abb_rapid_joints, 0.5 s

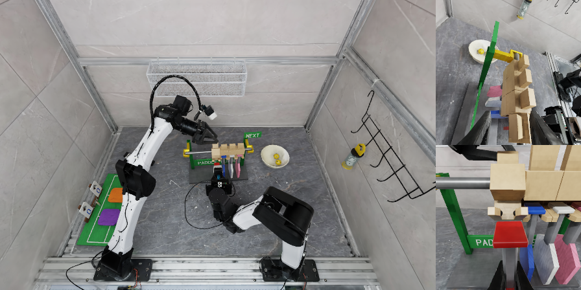R joints 56 104 35 60 51 7, 338 -39 140, 99 8 -11, 8 -100 1, 12. L joints -22 141 153 -74 60 34, 434 -28 257, -11 -89 -45, -93 -7 37, 43. Camera -128 -44 890, 64 0 -77, 0 -100 0
T_ROB_R: MoveAbsJ [56.0,104.2,34.7,60.0,50.9,6.7], vmax, fine, tool0;
T_ROB_R: g_MoveTo 11.7;
T_ROB_L: MoveAbsJ [-22.1,141.4,153.2,-74.3,59.8,34.2], vmax, fine, tool0;
T_ROB_L: g_MoveTo 43.5;

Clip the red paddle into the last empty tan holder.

T_ROB_R: g_MoveTo 0.0;
T_ROB_L: MoveAbsJ [-22.6,134.7,136.8,-67.9,62.4,31.2], vmax, fine, tool0;
T_ROB_L: g_MoveTo 43.9;
